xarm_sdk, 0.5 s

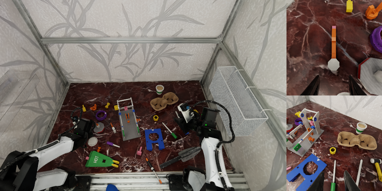R 283 -262 200, 67 55 -50, 63 -77 0, 35. L 271 296 52, 56 32 -76, 50 -87 0, 48. Camera -121 -72 892, 63 0 -78, -1 -100 0
right.set_servo_cartesian([283.5, -262.2, 200.1, 179.5, -59.8, 39.8])
right.set_gripper_position(317)
left.set_servo_cartesian([270.7, 296.0, 51.6, 179.8, -40.2, 30.2])
left.set_gripper_position(437)

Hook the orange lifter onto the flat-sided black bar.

right.set_servo_cartesian([283.5, -262.1, 200.1, 179.5, -59.7, 39.7])
right.set_gripper_position(313)
left.set_servo_cartesian([285.0, 304.5, 28.5, 180.4, -39.5, 29.6])
left.set_gripper_position(441)
